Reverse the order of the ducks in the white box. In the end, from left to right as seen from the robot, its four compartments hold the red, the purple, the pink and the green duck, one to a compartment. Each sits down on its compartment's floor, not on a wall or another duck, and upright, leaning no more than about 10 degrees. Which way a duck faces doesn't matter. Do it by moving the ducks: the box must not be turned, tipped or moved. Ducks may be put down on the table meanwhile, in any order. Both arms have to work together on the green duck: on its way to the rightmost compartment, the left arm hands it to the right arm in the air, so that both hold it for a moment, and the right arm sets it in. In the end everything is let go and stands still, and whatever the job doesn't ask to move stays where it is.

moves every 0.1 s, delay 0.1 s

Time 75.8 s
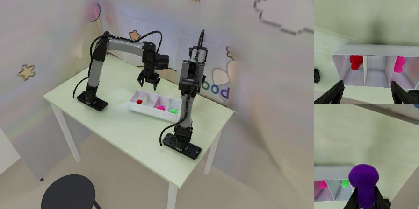C545 R552731507499600501593502463023 L486732519494600497593504464075

R486501499 L483499536501502496500
R474500498 L483499536501503496500
R465499499500501499500 L482500536501503496500
R459499499 L481500537501503497500
R458499499501503498500 L482500536501503497500
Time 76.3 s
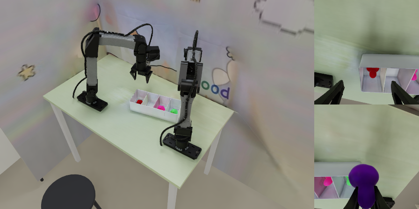C545 R540732506498600500594501466023 L474730534496600497594502465075

R458500497500504498500 L484499534501503497500
R458500497500505497500 L484500533501503497500
R472500498501505497500 L492501523501503498500
R472500497500505497500 L496502517501503498500
R470500497500505497500 L499502513500503498500
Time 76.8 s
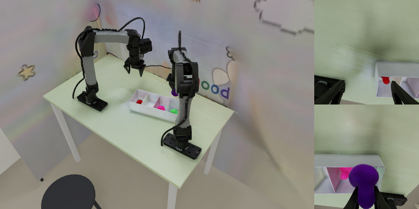C545 R525733505499600499594500466023 L467729544498600497594501465075

R463500498501505497500 L498502514500503498500
R471500499500504498500 L500502512
R472500500500505497500 L502502508
R468501502500505497500 L505503504
R461502501500504497500 L506503503
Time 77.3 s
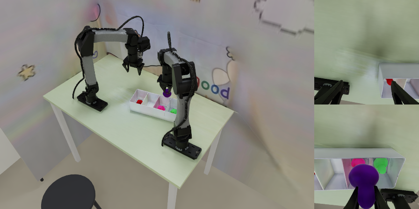C545 R510732504501600500594499466023 L466729547498600497592501462075

R469502500499503497500 L506502503
R475502501499504497500 L506502503
R478501501499505497500 L505502503
R477501501499504497500 L505502503
R478502499499503497500 L503502502
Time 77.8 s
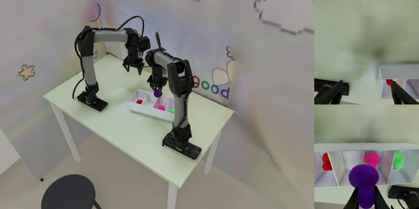C545 R499733504501600499594499465023 L466729547499600498592500462075

R483502500499503497500 L502502500
R488502500499503497500 L502502499
R490501501499502497500 L501502499
R491501501499502497500 L501502499
R491502501499501497500 L500502499
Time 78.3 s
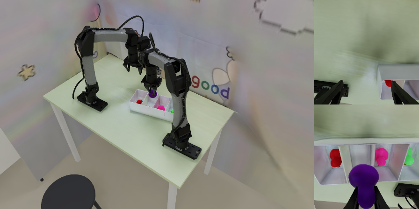C545 R493733503502600499593498464023 L467729548500600498592499462075

R491502500499501497500
R491502500499501497500
R494502500499501497500
R497502501499501497500
R499502501499501497500
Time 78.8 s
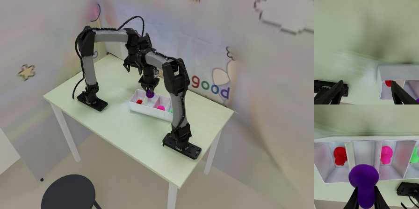C545 R490733503502600499593498464023 L467730548500600497592499462075

R500501501499501497500
R500501502499501497500
R500502501499501497500
R500502501
hold
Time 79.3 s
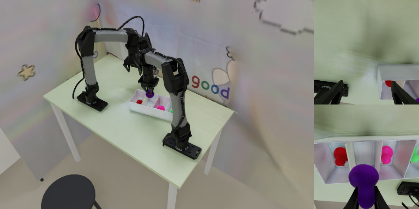C545 R490734503503600498593496463023 L467730548500600497592499462075

hold
hold
hold
hold
hold
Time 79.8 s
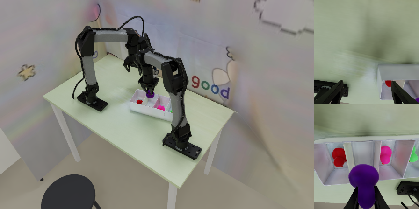C545 R490733503505600498593495462023 L467730548500600497592499462075

R500511500499499501500
R499521500499499502500
R499536500498499503500
R499543501498500504500
R496536504499499505500
R494531505501499506500
R494526506502499506500
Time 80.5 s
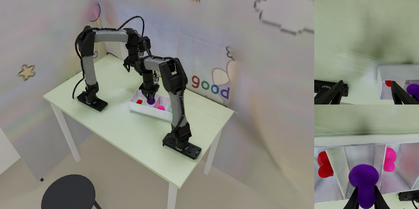C545 R491746502505600494593493463023 L467730548500600497592499462075

R496526503502499505500
R496520503501499504500
R496517503501499504500
R496515503501499504500
R498515501500499504500
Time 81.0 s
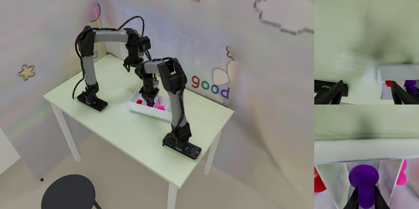C545 R490752503504600496593495463023 L467730548500600497592499462075

R498516500499500503500
R498515500499500503500
R498515500500500503500
R499514499500500503500
R499510499500500503500
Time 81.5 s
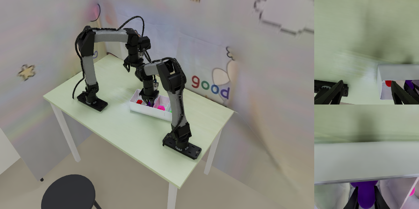C545 R490756502504600496593495463023 L467730548500600497592499462075

R498507500499500503500
R498506500499500503500
R499505499499500503500
R498504500499500503500
R499504500500500503500
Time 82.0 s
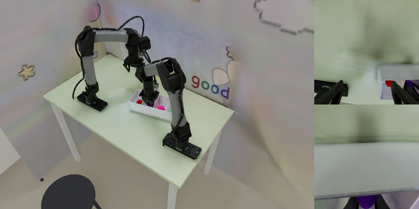C545 R490757503503600496593495463023 L467730548500600497592499462075

R499504499500499503514
R500503499499499502507
hold
hold
hold
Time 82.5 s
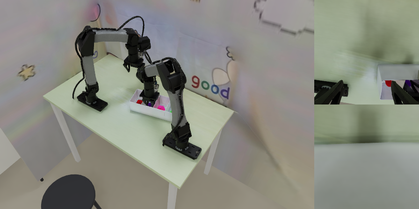C545 R490758502501600495593497463031 L467730548500600497592499462075

hold
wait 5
R499493501
R499488501
R499474501
R501463498
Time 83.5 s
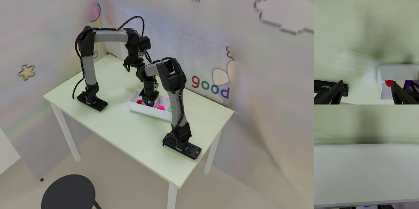C545 R489755504500600496593498464031 L467730548500600497592499462075

R503450496500500499500
R505442493
R510439485505500497506
R515441479508500495506
R523446472514501492540
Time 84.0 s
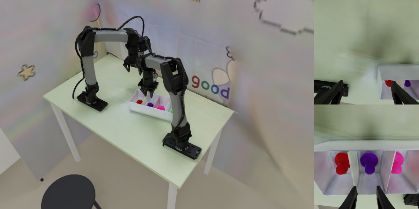C545 R489734503499600504593502464044 L467730548500600497592499462075

R525449471519501491540
R524460476518502491523
R523472480515503491500
R518487490509503492500
R513497495505503493500
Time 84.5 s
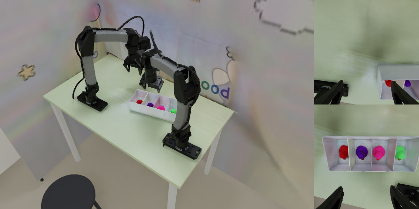C545 R494720496503597523594505466075 L467730548500600497592499462075

R510501498502503495500
R508501498502502496500
R507501497501502497500
R506501497501502497500
R505499498
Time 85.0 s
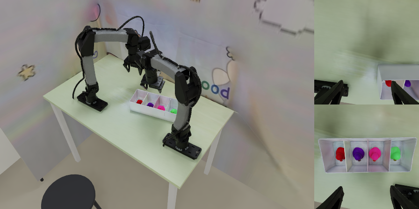C545 R496721496507597523593502464075 L467730548500600497592499462075

R503498499
R502499499
hold
hold
hold
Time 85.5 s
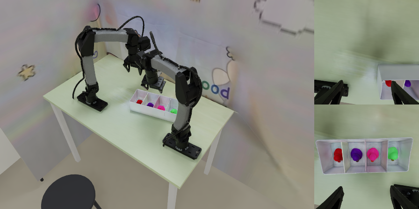C545 R497721495509597525593501463075 L467730548500600497592499462075

hold
hold
hold
hold
hold
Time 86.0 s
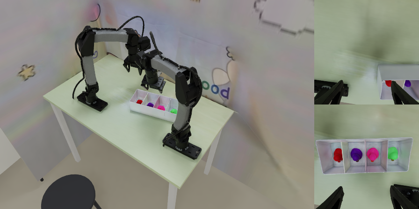C545 R497721495509597525593501463075 L467730548500600497592499462075

hold
hold
hold
hold
hold
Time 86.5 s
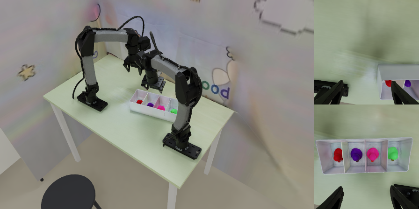C545 R497721495509597525593501463075 L467730548500600497592499462075

hold
hold
hold
hold
hold
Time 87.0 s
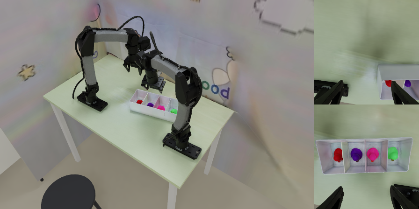C545 R497721495509597525593501463075 L467730548500600497592499462075

done
